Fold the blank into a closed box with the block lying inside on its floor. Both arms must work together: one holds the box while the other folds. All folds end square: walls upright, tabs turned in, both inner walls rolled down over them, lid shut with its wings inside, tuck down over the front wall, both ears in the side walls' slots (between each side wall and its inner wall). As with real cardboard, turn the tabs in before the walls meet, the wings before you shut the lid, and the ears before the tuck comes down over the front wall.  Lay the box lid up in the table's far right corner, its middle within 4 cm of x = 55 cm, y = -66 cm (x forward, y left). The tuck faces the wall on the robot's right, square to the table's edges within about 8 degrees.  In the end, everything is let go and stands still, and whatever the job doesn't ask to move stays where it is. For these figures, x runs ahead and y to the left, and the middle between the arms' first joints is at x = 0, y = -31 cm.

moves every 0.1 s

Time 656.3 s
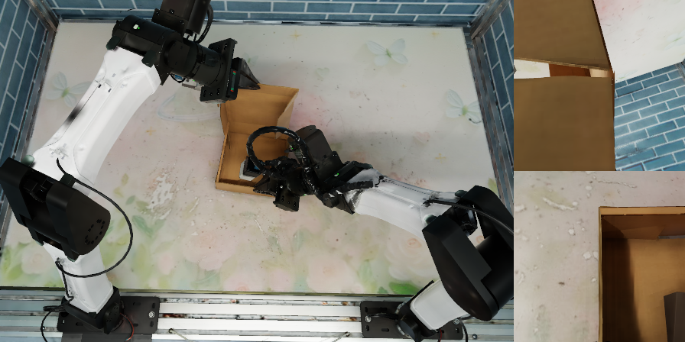C569 R501699318429570509513501599002 L502651352572568511511473596002

R501501494
R501501497
hold
L499501501
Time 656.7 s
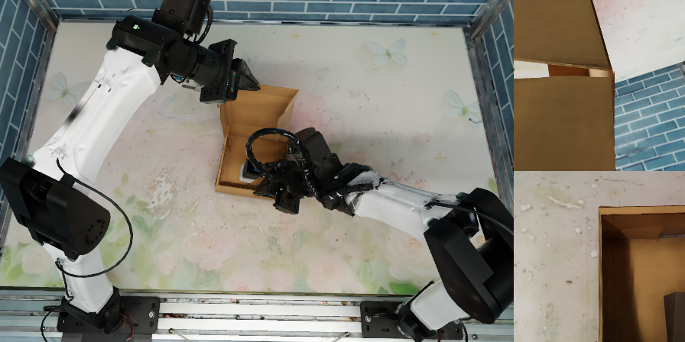C569 R501700317430571508513502599002 L502651351572568510511474596002

L499501501
L499501501
R501500501501499499514 L499501501
R501500501501499499508 L499501501
R501500501501500499515 L499501501
R499496506503500501508 L499501501
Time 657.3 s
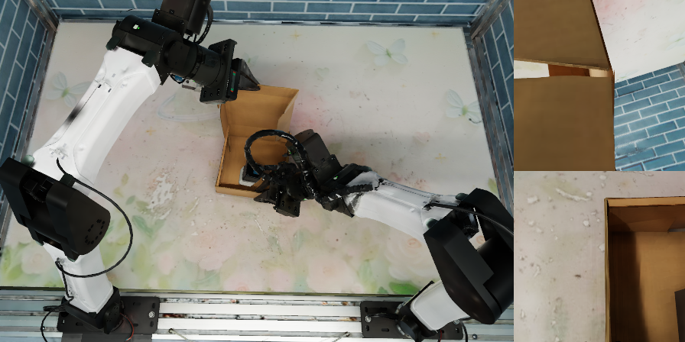C569 R501701315431572506512504599016 L502651351572568510511474596002

R500489505503501502506
R501482505503501502500
R500479508505500501500
R498477512507500500500 L499501501
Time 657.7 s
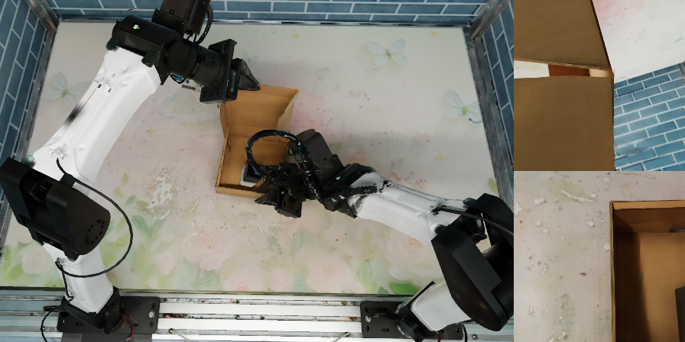C569 R502699314431572505512504599019 L502651351572568510511474596002

R495481521513498498495 L499501501
R493484527518497496495
R491486530523495494492
R489489531526494492494
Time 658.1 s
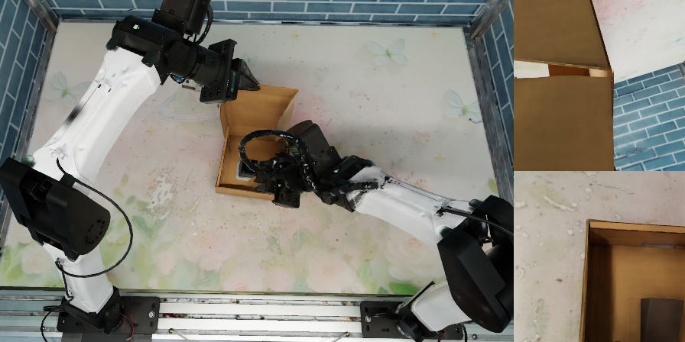C569 R500694320435574514508489599011 L502651351572568510511474596002

R489492532527493491494
R489495533526494490500
R489497534527494489493
R488496534527494490495
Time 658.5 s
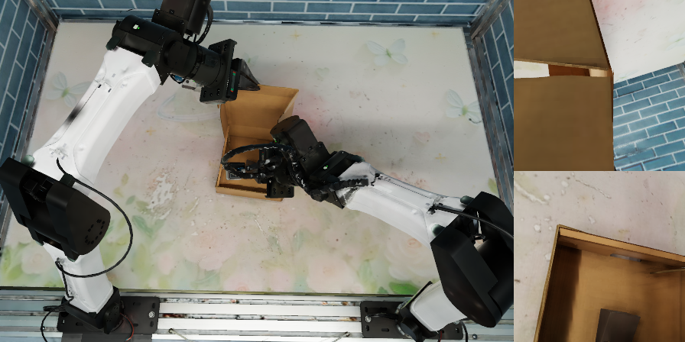C569 R498693326442577526497467594000 L502651351572568510511474596002

R487497536528494490500
R485497539529494491500
R484497540529494492500
R484496539528494493500
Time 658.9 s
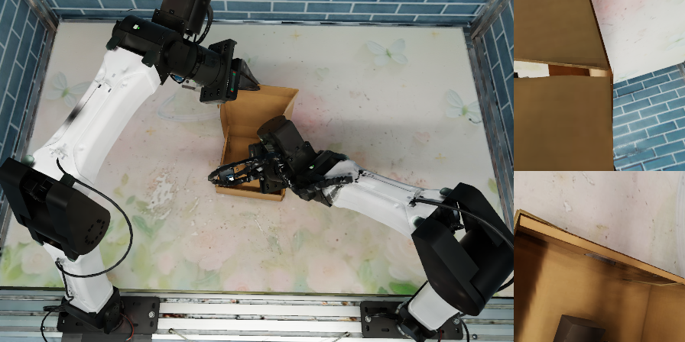C569 R496696333448577538484448584000 L502651351572568510511474596002

R487494532523496496500
R487493527520497497500
R487494524519497498500
R486497522515498500500
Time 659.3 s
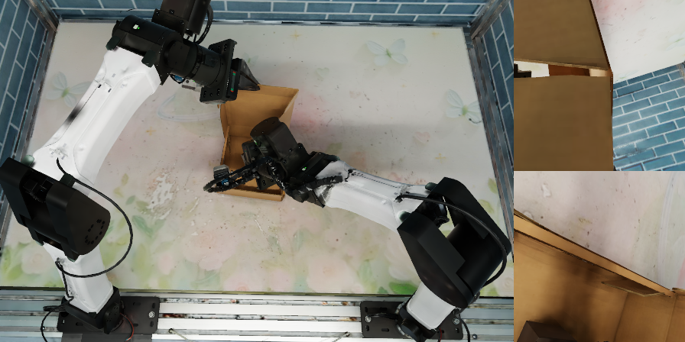C569 R494696338451574547476437574000 L502651352572568510511474596002

R487499520511499501500
R488499518508501502500
R489498517506501503500
R488498517506501504500
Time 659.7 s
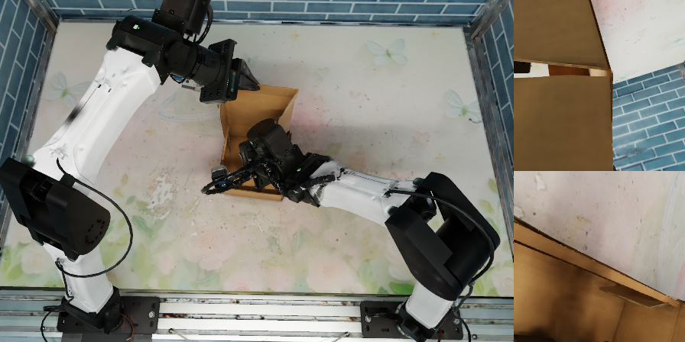C569 R493699340452573549474435571000 L502651352572568510511474596002

R489499516505501504500
R490498515505501504500
R491495514505501504500
R491493513505501504500
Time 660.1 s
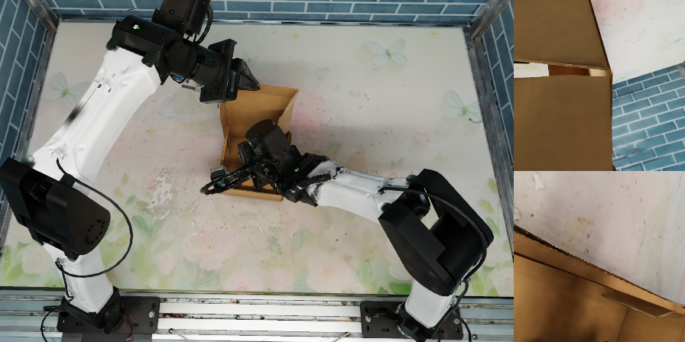C569 R492701341452573549474435571000 L502651352572568510511474596002

R492492513505501504500
R492493513504501504500
R492493512504501504500
R494494511503501503500
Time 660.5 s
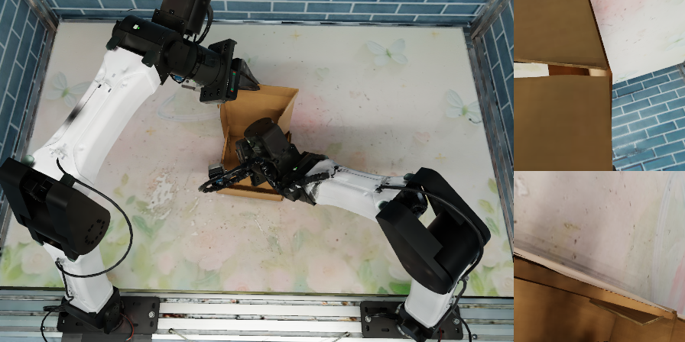C569 R490700342450570551475432569000 L502651352572568511511474596002

R497496507502501502500
R499498505
hold
hold
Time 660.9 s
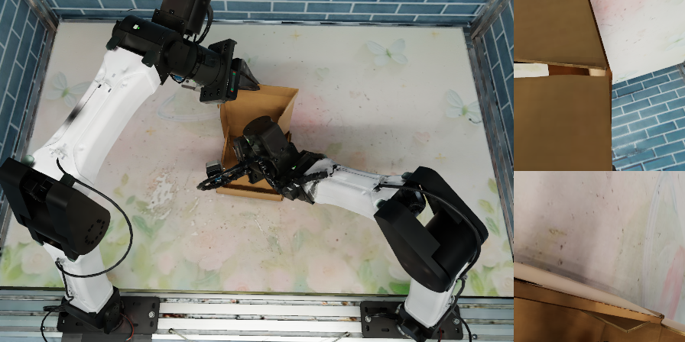C569 R489699343449569552476431568000 L502651352572568511511474596002

hold
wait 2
R500501503
R499502506
R497502506
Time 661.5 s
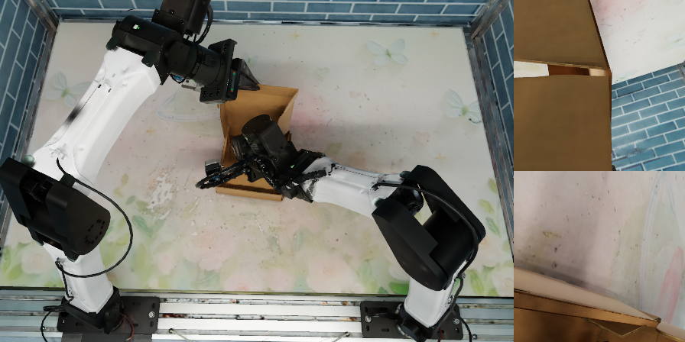C569 R488698345449568552476431568000 L502651352572568511511474596002

R496502505
R495502502
R494503500
R495503498
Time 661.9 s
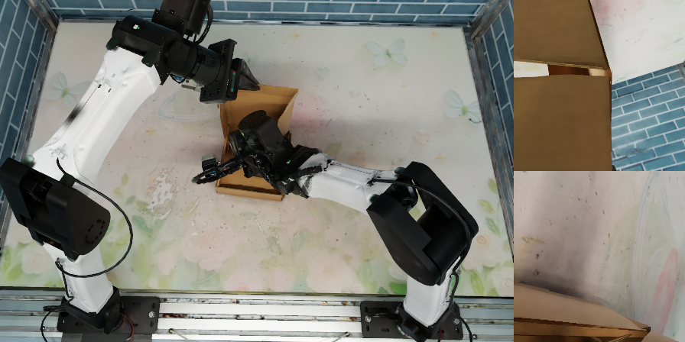C569 R487698347449568553477430567000 L502651352572568511511474596002

R495504498
R494504496
R494504495
R495504494
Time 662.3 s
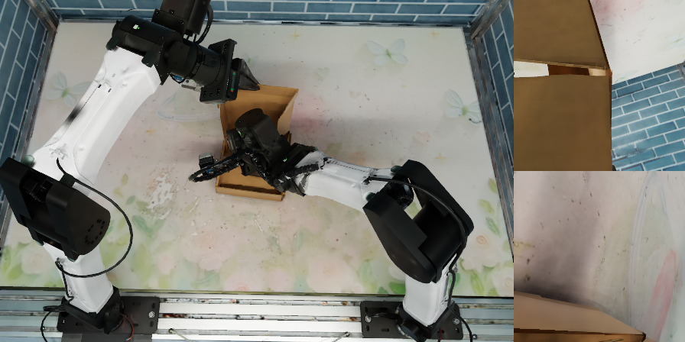C569 R486698348450568554477430567000 L502651352572568511511474596002

R497504494
R497504494
R498504494
R498504494
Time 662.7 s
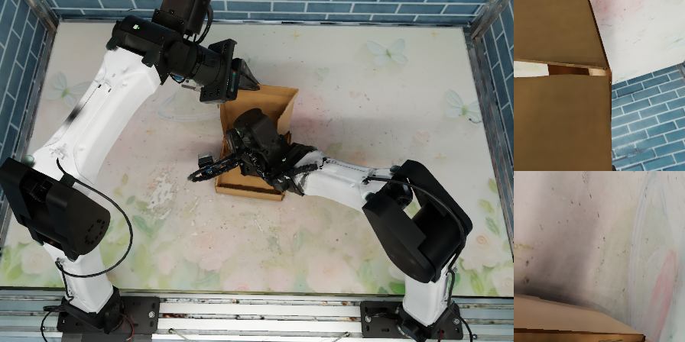C569 R485698348450568554477430567000 L502651352572568511511474596002

R498504494
R498504495
R499503496
hold
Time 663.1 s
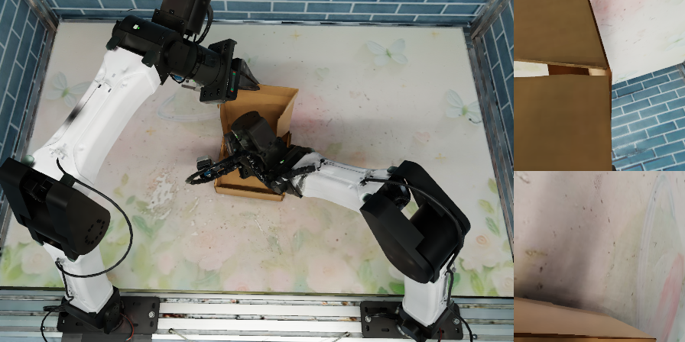C569 R485699346450569552476431569000 L502651352572568511511474596002

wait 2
R505497499
R510496497
R515493494501501500500
R519490491502502500500
R522479491506505501500
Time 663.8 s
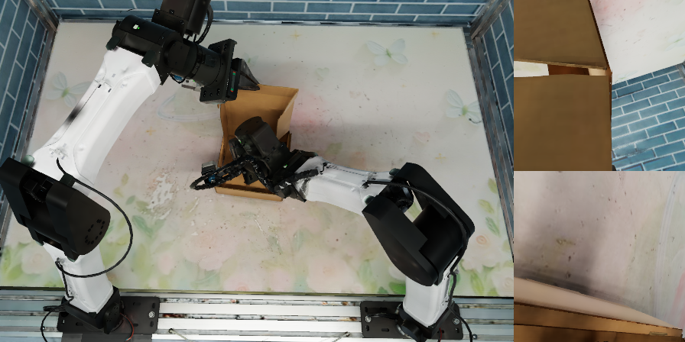C569 R488702343452572551475433570000 L502651352572568511511474596002

R524470494509507502500
R520471496509508502500
R513476497508507502500
R508482496507506502500
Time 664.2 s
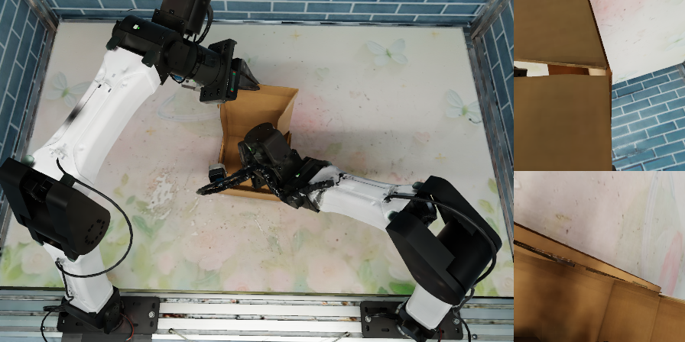C569 R493696341454569556478430568000 L502651352572568511511474596002

R508487495506505501500
R509487495506505501500
R508484496506505501500
R506484498506504502500
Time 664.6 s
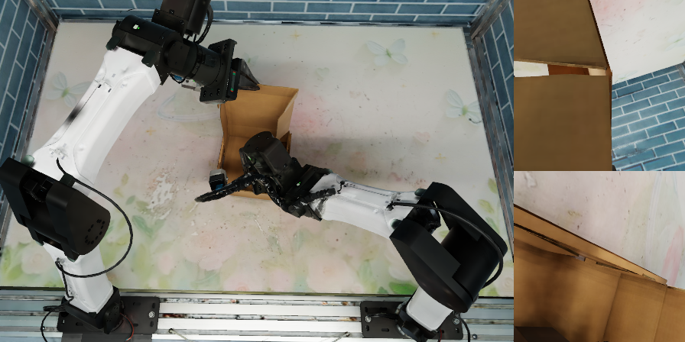C569 R494696338457568559479429567000 L502651352572568511511474596002

R505485501505504502500
R505487502505503502500
R505488502504503502500
R504488502504502502500
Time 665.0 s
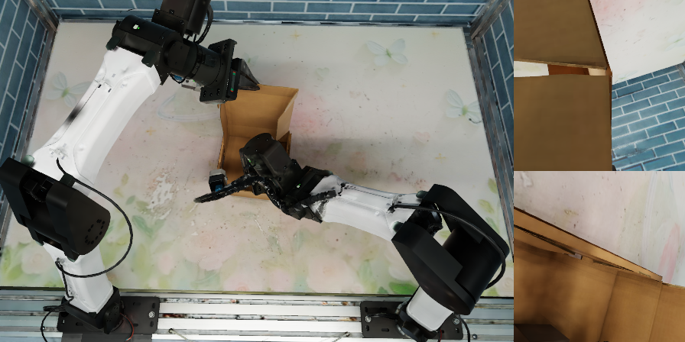C569 R494696338458568560480428567000 L502651352572568511511474596002

R504488502504502502500
R503489502503501502500
R501492502503501502500
R501497501
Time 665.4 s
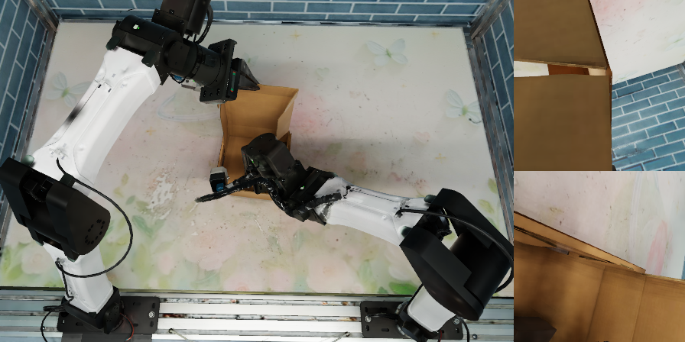C569 R495692338457565563482426564000 L502651352572568511511474596002

hold
hold
hold
hold
R505494501503504499514
